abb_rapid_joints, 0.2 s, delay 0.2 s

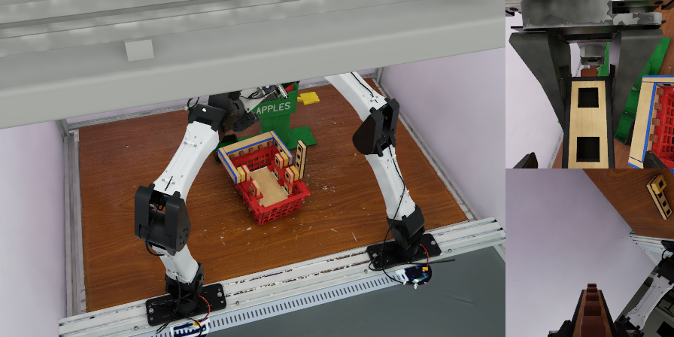R joints 28 128 147 -74 -59 87, 371 39 332, -11 90 -43, -69 -38 -62, 31. L joints -36 79 87 -37 -4 45, 341 66 347, 73 -47 -49, -67 -38 -64, 70. Camera -598 311 1164, 65 -19 -74, -27 -96 1
T_ROB_R: MoveAbsJ [27.9,127.6,147.0,-73.9,-59.2,86.8], vmax, fine, tool0;
T_ROB_R: g_MoveTo 31.3;
T_ROB_L: MoveAbsJ [-36.5,79.3,86.6,-36.8,-3.7,45.3], vmax, fine, tool0;
T_ROB_L: g_MoveTo 70.5;

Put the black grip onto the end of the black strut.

T_ROB_R: MoveAbsJ [27.9,127.7,147.0,-73.9,-59.2,86.8], vmax, fine, tool0;
T_ROB_R: g_MoveTo 0.0;
T_ROB_L: MoveAbsJ [-36.1,80.6,86.7,-36.7,-3.5,45.3], vmax, fine, tool0;
T_ROB_L: g_MoveTo 71.5;
